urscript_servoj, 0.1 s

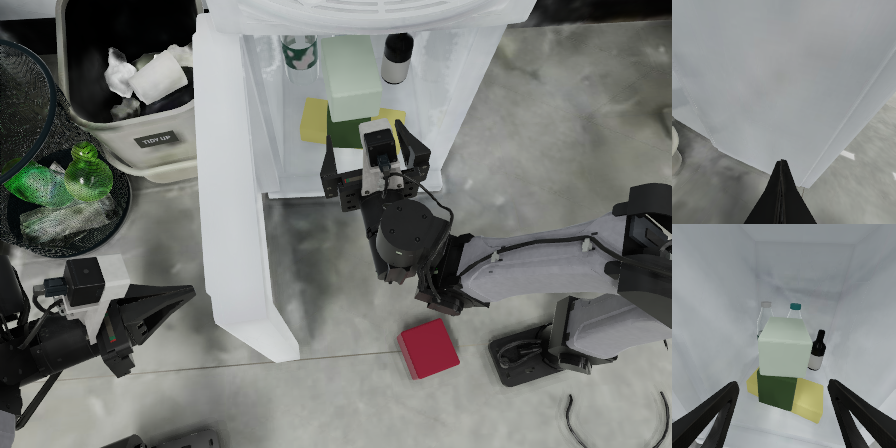R joints 55 92 33 60 59 -4, 327 -96 204, 100 -8 -2, -8 -99 7, 92. L joints 5 55 44 -58 76 62, 174 166 239, 17 -96 -24, -97 -21 13, 0. Camera 24 34 745, 34 -10 -94, -28 -96 0
servoj([0.9513, 1.5979, 0.5690, 1.0403, 1.0321, -0.0736]) # right
rq_move(1) # right
servoj([0.0869, 0.9531, 0.7601, -1.0203, 1.3281, 1.0872]) # left
rq_move(255) # left

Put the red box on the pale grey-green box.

servoj([0.9911, 1.4985, 0.5293, 0.7923, 1.0790, 0.0932]) # right
rq_move(0) # right
